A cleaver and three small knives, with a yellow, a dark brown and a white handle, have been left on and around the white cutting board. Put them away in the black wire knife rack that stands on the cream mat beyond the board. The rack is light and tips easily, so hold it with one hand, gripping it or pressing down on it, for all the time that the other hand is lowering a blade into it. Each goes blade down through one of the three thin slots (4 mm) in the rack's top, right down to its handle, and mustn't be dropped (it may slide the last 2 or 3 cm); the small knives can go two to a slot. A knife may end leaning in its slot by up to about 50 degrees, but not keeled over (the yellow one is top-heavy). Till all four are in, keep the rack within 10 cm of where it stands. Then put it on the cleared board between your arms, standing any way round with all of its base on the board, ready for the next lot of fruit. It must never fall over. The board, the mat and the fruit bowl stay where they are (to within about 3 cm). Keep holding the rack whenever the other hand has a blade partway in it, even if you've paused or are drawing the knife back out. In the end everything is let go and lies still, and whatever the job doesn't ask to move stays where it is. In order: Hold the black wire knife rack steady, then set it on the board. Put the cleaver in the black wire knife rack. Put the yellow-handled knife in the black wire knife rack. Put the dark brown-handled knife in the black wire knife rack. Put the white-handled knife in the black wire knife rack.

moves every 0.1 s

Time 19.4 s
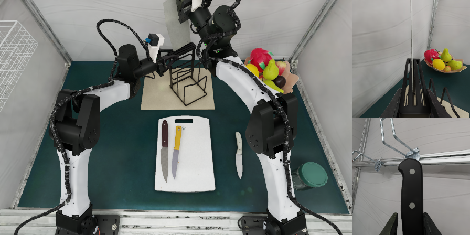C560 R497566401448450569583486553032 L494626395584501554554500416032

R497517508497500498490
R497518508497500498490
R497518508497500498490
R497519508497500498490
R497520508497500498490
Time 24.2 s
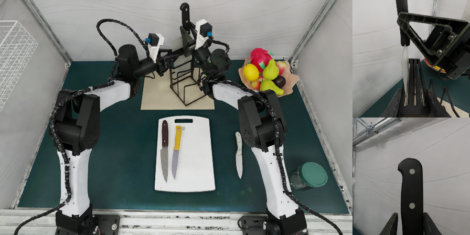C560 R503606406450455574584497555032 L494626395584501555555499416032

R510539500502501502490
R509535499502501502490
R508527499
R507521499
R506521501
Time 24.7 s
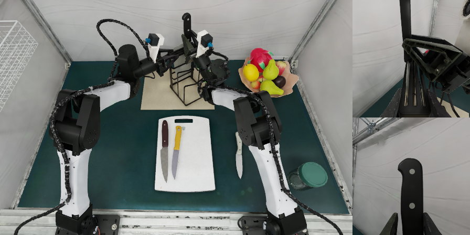C560 R504613405451452572584496554032 L494626395584501554554500416032

R505520502
R505520502
R505520503
R505520503
R505520503
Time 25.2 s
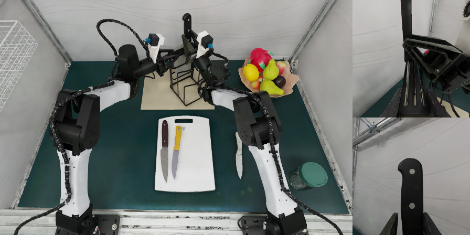C560 R504613405451450572584496554032 L494626395584501554554500416032

R505520503
R504520504496500500490
R503520505495500499490
R502520506495500499490
R501519507495500498490
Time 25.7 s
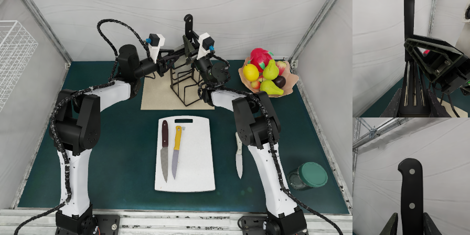C560 R505612404453447571584496553032 L495626394585501553553500415032

R501519507494500498490
R500519507494500498490
R500519507494500498490
R500519507494501498490
R500518507494502498490
R500518507494504498490
R499519507494506497490
R499518507495507497490
R499518507494506497490
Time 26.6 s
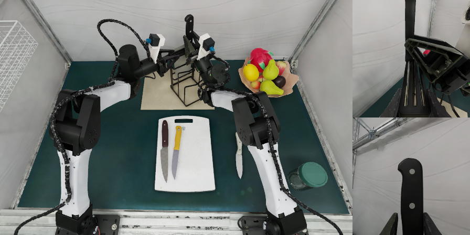C560 R506613404454447571585497553032 L495626394585501553553500415032

R498518507494506497490
R499518507494506497490
R498518508494506496490
R498518508494506496490
R498518508494506496490
R498518508494506496490
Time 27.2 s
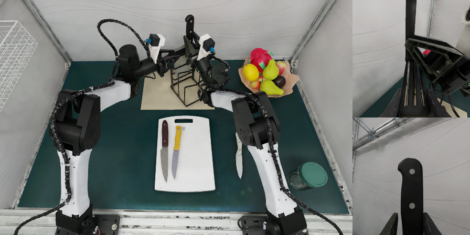C560 R506613404455446571585498552032 L495626394585501553553500415032

R498518508494505496490
R497518508494505496490
R497518508494504496490
R498518508494503496490
R498518508494501496490
R498518508494499496490
R497518508494498496490
R497518508494497496490
R497518508494497496490
R497517508494498496490
R498517508494498496490
R498517508494498496490
R498517508494498496490
R498517508494498496490
R498517508494498496490
R498517508494498496490
R498509508494498496514
R498501508494498496511
R498502508494498496510
R494500505495497497500
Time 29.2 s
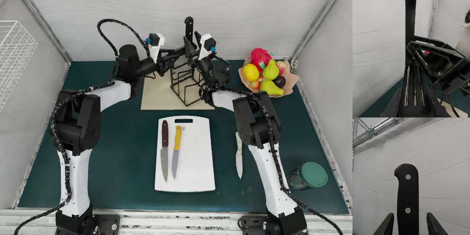C560 R507613405455448572585497552043 L495626395584500554554499416032

R496498500495497497500 L501500498
R498498496495497497500 L501500498
R504496486494498497500 L501500498
R509490476495498497500 L501500498
R505487466490500496500 L501500498
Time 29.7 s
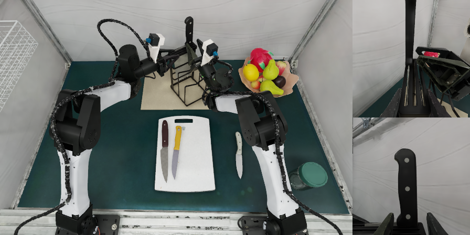C560 R510621401453458578586500552043 L495626395584500554554499416032

R500478458487503496500 L501500498
R492472453482505495500 L501500498
R485465450480507495500
R480464449478508495500
R482473451475509495500
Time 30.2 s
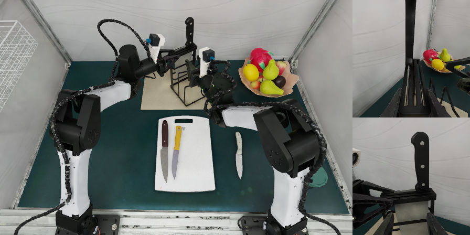C560 R508623383457492590590506543043 L495626394584500554554500416032

R487487454471511494500
R491500455468512493500
R493510453465513493500
R493514450465513493500
R493511450466514494500
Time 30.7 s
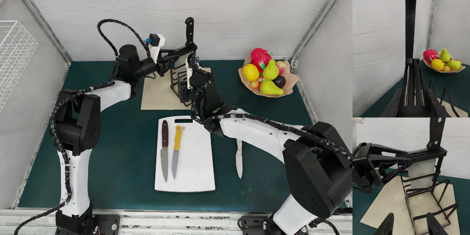C560 R502633365472538588596507527043 L495626394584500554554500416032

R493505450468514495500
R494505449468515496500
R495509447468515496500
R495519446466516495500
R495532444464516493500
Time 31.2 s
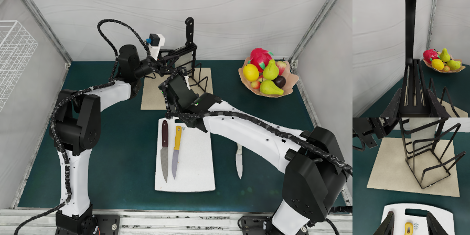C560 R498640349488570571599506511043 L495626394584500554554500416032

R496538442463516492500
R496535439463515493500
R495531443467514495500
R494528447470512497500
R495524460479509499500
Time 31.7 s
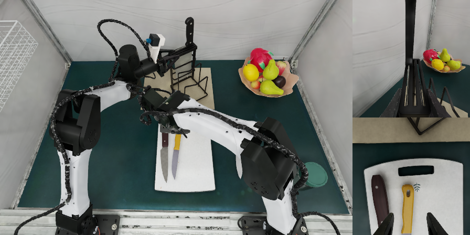C560 R496661330510594532599491494043 L495626394584500554554500416032

R494519473487506502500
R492509484494504504500
R491503489497503505500
R490499492498502505500
R490495493499501505500
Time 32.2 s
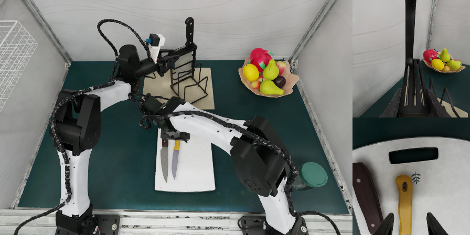C560 R497668327512596525599490490043 L495626394584500554554500416032

R490494493499500504500
R491493493499500504500
R491492493499500504500
R491492493499500504500
R492492494500500503500
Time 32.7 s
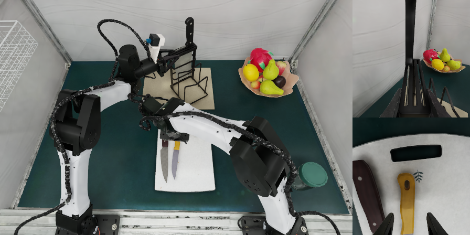C560 R496668326511596524599491490043 L495626394584500554554500416032

R494491496
R496491499
R497491502
R498491503
R498491503
R498492503
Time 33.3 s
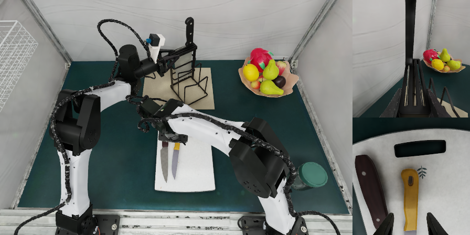C560 R495668325510597524599492490043 L495626394584500554554500416032

R498492503
R499494502
R500497501
hold
hold
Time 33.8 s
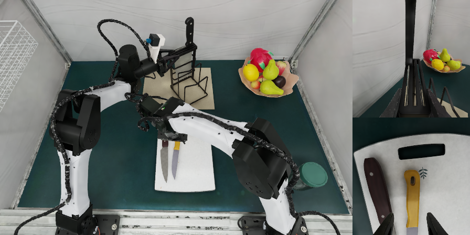C560 R494666325508596525599494490043 L495626394584500554554500416032

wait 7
R502503499
R503504498
R504509497499501500500
R504514497
R504517497
R501518499
R500519499
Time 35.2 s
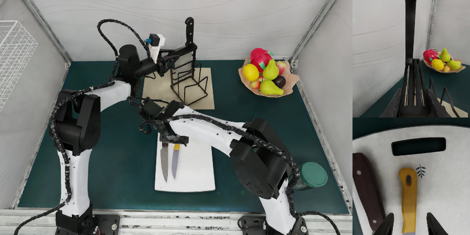C560 R496670324509597524599493490043 L495626394584500554554500416032

R500521499
R500519499
R500518499
R499514499
R500513499
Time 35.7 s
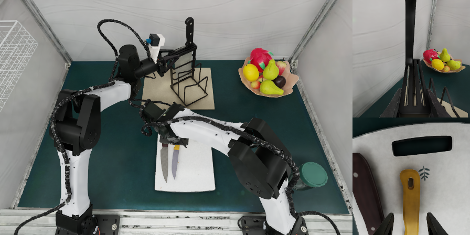C560 R495672324508596525599495490043 L495626394584500554554500416032

R502513498
R503513497
R503513497
R503513496
R502511497
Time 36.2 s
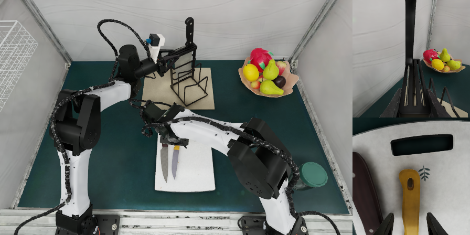C560 R495673324508596525599494490043 L495626394584500554554500416032

R501509498
R500508499
R500507498
R500504498
R501504499
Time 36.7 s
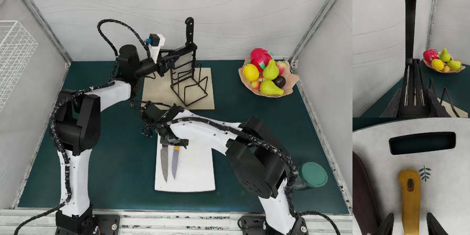C560 R495674324508597525599494490043 L495626394584500554554500416032

R501504499499500499460
R501504499499500499460
R501504498499500499477
R502503498499500499477
R502503498499500499477
R502496498
R502489498
R501469499
R501449499
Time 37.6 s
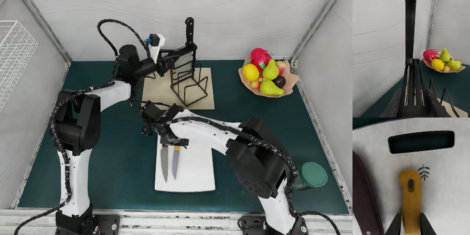C560 R496673324509597523599493490024 L495626394584500554554500416032

R500430503503499501490
R501419505506498502490
R508413510515495504490
R514406517525492507490
R518402525534490509490
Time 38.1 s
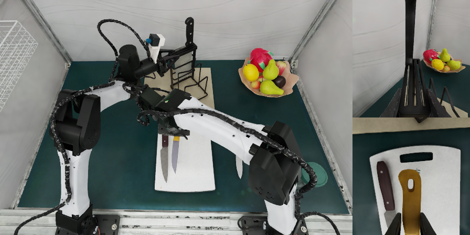C560 R496651326505595532600497493024 L495626394584500554554500416032

R518403531540488510490
R514407538543488510490
R513408543545488511490
R512406546546488512490
R511401546548488513490
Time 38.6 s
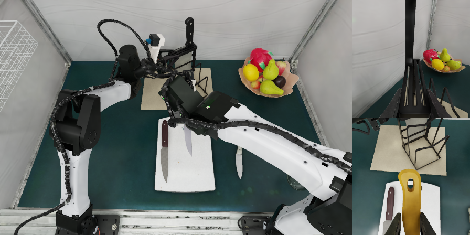C560 R504628334489574566599505511024 L495626394584500554554500416032

R509397547549488514490
R507395547550488515490
R506396547551488516490
R505396545551486517490
R503395543552485518490
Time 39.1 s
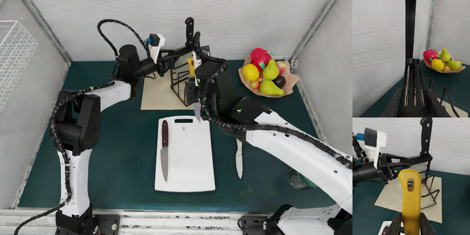C560 R509612350474543587596507526024 L495626394584500554554500416032

R503391540554484519490
R502391538555483519490
R502398536555483517490
R500408532552483515490
R498408527550484514490
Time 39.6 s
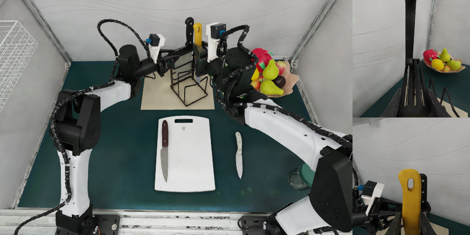C560 R512598374456496590590505544024 L495626394584500554554500416032

R492409522546487513490
R488411516541490512490
R485427513533493510490
R484444514526496508490
R487455513521498506490
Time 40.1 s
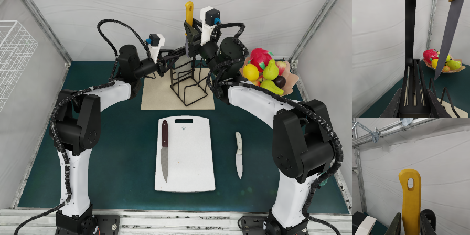C560 R504591390448472581584500554024 L495626394584500554554500416032

R488461511517499505490
R494458503516500505490
R498453498516501505490
R500453492515501505490
R501453490515500505490
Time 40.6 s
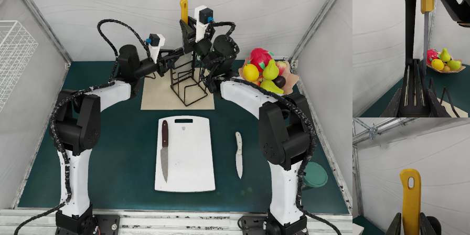C560 R501593396448470580584499554023 L495626394584500554554500416032

R502453488514500504490
R502453487514500504490
R503453487514501505490
R503453488514501505490
R502456488513500505490
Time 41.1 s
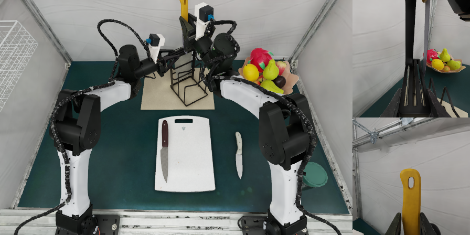C560 R501589396449466579584498554023 L495626394584500554554500416032

R502464489511500504490
R502476491507500503490
R502486493504500501490
R502493496
R502495498
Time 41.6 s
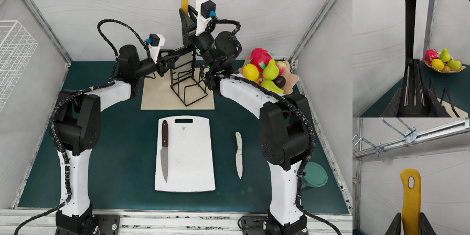C560 R501582394449458575584495554023 L495626394584500554554500416032

R502496498
R502496498
R502497499
hold
R500504502
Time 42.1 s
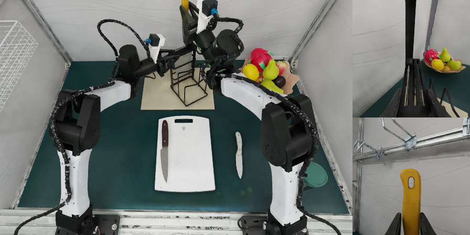C560 R502579393450456575584495554023 L495626394584500554554500416032

R500508503
R500507503
R500506502
R500506502
R500505501
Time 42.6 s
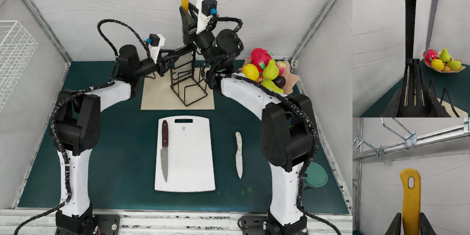C560 R502580393449458575584495554023 L495626394584500554554500416032

R500504501
R500504501
R500504501
R499501499501500501490
R499497497503500502490
R500493495505500503490
R500490493507500503490
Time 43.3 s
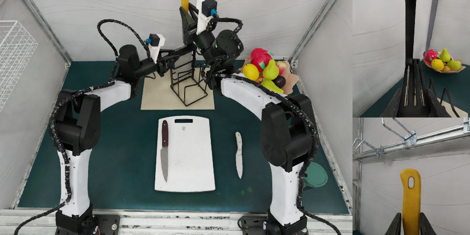C560 R502580393450457575584495554023 L495626394584500554554500416032

R500489492508499504490
R499489492508499504490
R498496495506499503490
R496504499503499502490
R495511502
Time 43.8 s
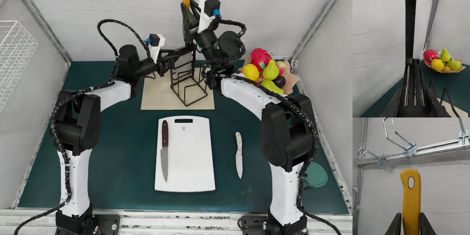C560 R503576391451451572584494553023 L495626394584500554554500416032

R493516505500499500490
R493521507498499499490
R492526509497499499490
R491529510497499499490
R491532511496499498490
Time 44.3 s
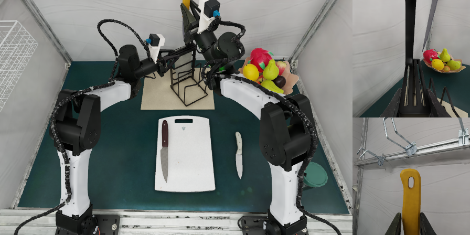C560 R502578391451451572584494553023 L495626394584500554554500416032

R491532511496499498490
R491531511496500499490
R491531511496500499490
R491532511496500498490
R492528509497499499490
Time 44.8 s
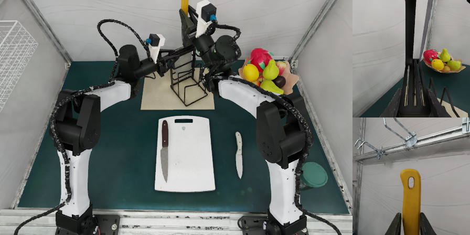C560 R501583393450454573584495554023 L495626394584500554554500416032

R493525508497499499490
R493525508497499499490
R493526508497500499490
R493526508
R493526507498499499490
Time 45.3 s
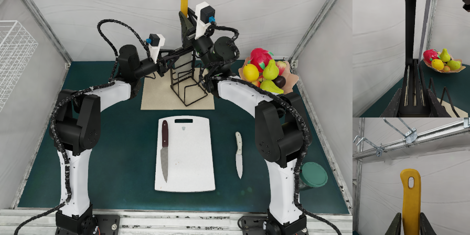C560 R501585394450455574584495554023 L495626394584500554554500416032

R493525507
R494524506500499500490
R494522505
R494521505
R494521506
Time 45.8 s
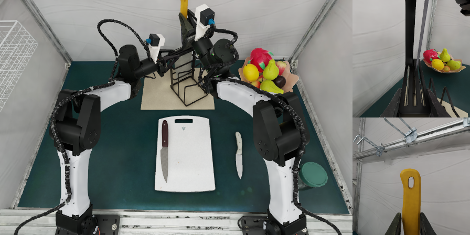C560 R501586394450454573584495554023 L495626394584500554554500416032

R494520506
R494521506
R494520506497500499490
R494519507496500498490
R496510504497500499490
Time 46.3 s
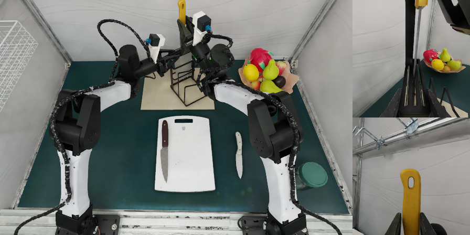C560 R499593396449456574584495554023 L495626394584500554554500416032

R499496499
R502489497
R502489497
R502489497
R502489497
R502489497
R502490497
R502490497
R502490497
R502490497
R502490498
R502491498
R502494499
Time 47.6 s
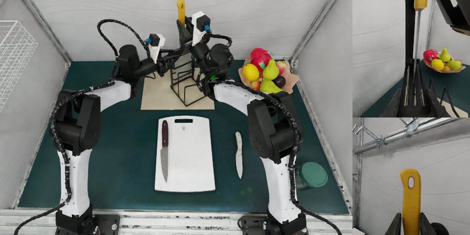C560 R499592396449456574584495554023 L495626394584500554554500416032

R501496500
hold
hold
hold
hold
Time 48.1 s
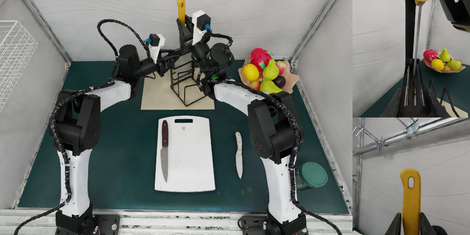C560 R499591395449455574584495554023 L495626394584500554554500416032

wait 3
R501504501
R501508501
R501518502
R501528502499501500490
R501541503
R500556506
R499570509496501498490
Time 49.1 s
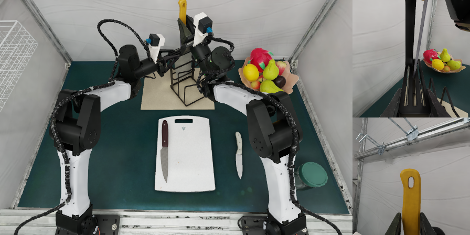C560 R500591394451450571584494554023 L495626394584500554554500416032

R498580511494501497490
R499579511492501496490
R500569509494501497490
R501553506495501498490
R501544504496501498490
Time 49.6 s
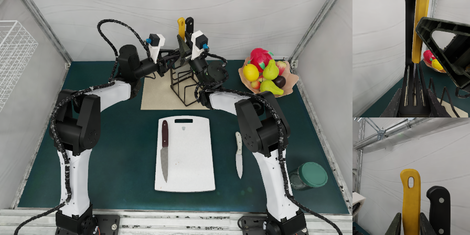C560 R499606396450453573584495554023 L495626394584500554554500416032

R502539504496501498490
R502538504495500498490
R501540505494500497490
R500541506494500497490
R499541506494500497490
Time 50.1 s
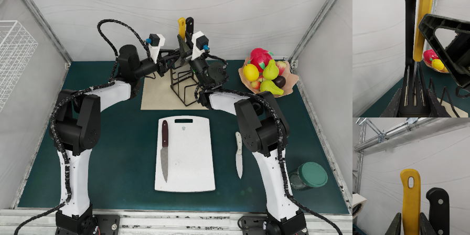C560 R499606395451450572584494554023 L495626394584500554554500416032

R499541505494500497490
R498538505493500497490
R499525503495500497490
R500507501
R499508502
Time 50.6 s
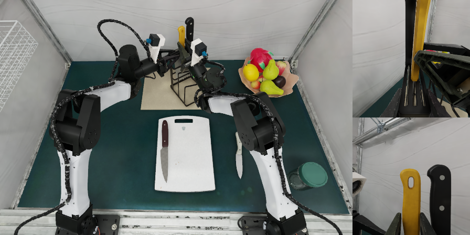C560 R499614396450454574584495554023 L495626394584500554554500416032

R499507502
R499504502498500499514
R499500502498500499511
R500500502498500499509
R499496501
R502496497
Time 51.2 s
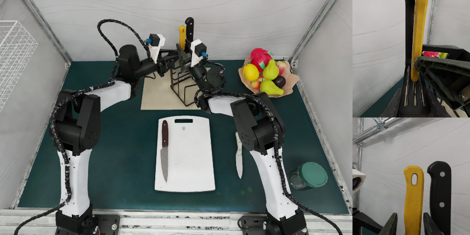C560 R499615396450455574584495554034 L495626394584500554554500416032

R505495493
R510492482498500499500
R514486473497500499500
R508481463490501498500
R501472458486503498500
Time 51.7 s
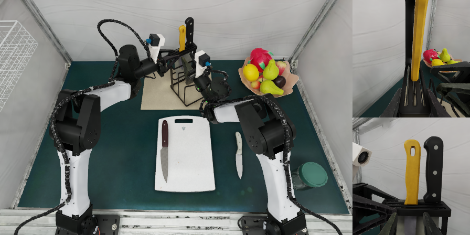C560 R504625388449470581585498553034 L495626394584500554554500416032

R494468455480505497505
R486472454476506496505
R484487456470508495506
R488504460465510493500
R492518461461511491500
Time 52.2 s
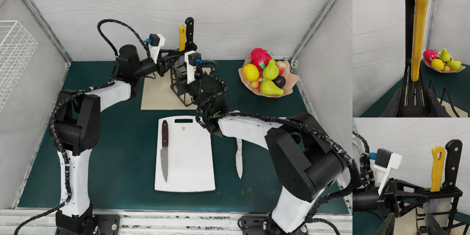C560 R496620369452502588587509548041 L495626394584500554554500416032

R495527459459511490500
R497530457459512490500
R496525457461512491500
R496521455462512492500
R497521453462512492500
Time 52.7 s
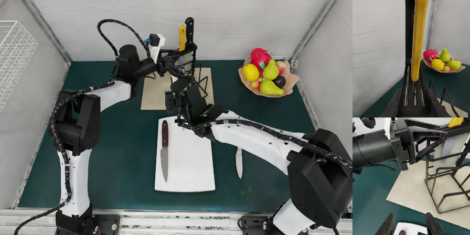C560 R490635352464552577593517532041 L495626394584500554554500416032

R497526451462512492500
R497536449461512490500
R497549447459512488500
R497552444458511488500
R497547447462510490500
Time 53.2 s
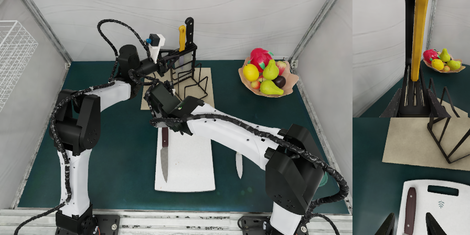C560 R485652335480586547598516513041 L495626394584500554554500416032

R497541450465509492500
R499533463476507495500
R500527475485505498500
R500516485492503500500
R499510491496501501500
